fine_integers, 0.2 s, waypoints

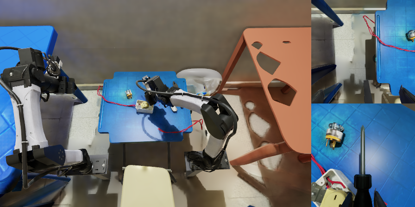R 354 -15 89, 52 37 -77, 58 -81 0, 25. L 275 351 299, 46 -1 -89, -1 -100 0, 92. Camera -159 -20 910, 49 -3 -87, -4 -100 1
35377,-1532,8934,-26445,-8434,-9488,2460,27505,35071,29892,30480,-179,7418,9180

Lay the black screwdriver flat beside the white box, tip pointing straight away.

32873,-3706,9044,-27619,-6258,-9859,1046,27514,35069,29913,30476,-180,7431,9180
